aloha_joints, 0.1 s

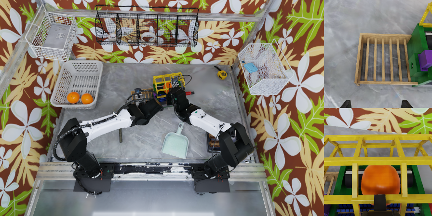R joints 34 87 53 4 21 12, 398 -101 178, 87 17 -46, 19 -98 -1, 23. L joints -54 94 70 -40 -46 -56, 316 70 171, 77 16 -62, 20 -98 0, 48. Camera -161 -26 981, 49 -2 -87, 0 -100 2
[-0.942, 1.638, 1.230, -0.690, -0.798, -0.974, 0.52, 0.597, 1.521, 0.923, 0.077, 0.363, 0.202, 0.25]

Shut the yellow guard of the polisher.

[-0.942, 1.638, 1.230, -0.690, -0.798, -0.974, 0.52, 0.611, 1.526, 0.889, 0.009, 0.352, 0.239, 0.21]
